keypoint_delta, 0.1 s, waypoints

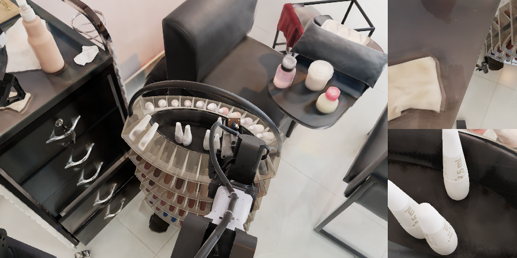R 76 752 412, -10 63 77, 99 9 6, 13. L -396 526 435, 14 89 43, 95 0 -33, 92. Camera 1522, 0 84 54, 100 0 0

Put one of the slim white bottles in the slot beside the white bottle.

R500501498504501500493500500 L500500500
